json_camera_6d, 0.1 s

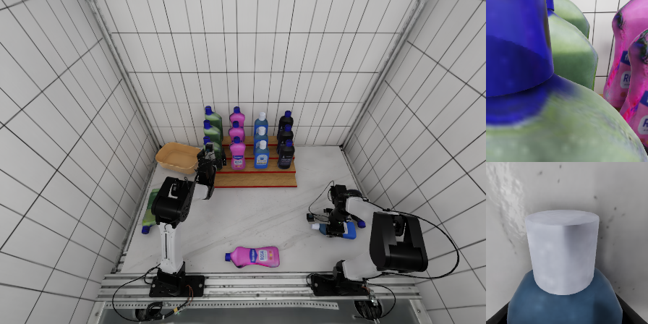R 390 300 890, 3 64 77, 17 -76 63, 72. L -146 -56 990, 2 -77 64, 100 1 -2, 91. Camera 889, -1 -64 -76
{"right": {"position": [0.390, 0.300, 0.890], "rotation": [-0.985, -0.114, 0.128, 0.170, -0.757, 0.631], "gripper": 0.072}, "left": {"position": [-0.146, -0.056, 0.990], "rotation": [-0.012, -0.639, -0.769, 1.000, 0.010, -0.024], "gripper": 0.091}}

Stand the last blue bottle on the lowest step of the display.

{"right": {"position": [0.392, 0.296, 0.890], "rotation": [-0.983, -0.110, 0.146, 0.178, -0.762, 0.623], "gripper": 0.056}, "left": {"position": [-0.147, -0.033, 1.010], "rotation": [0.002, -0.698, -0.716, 1.000, 0.021, -0.017], "gripper": 0.092}}
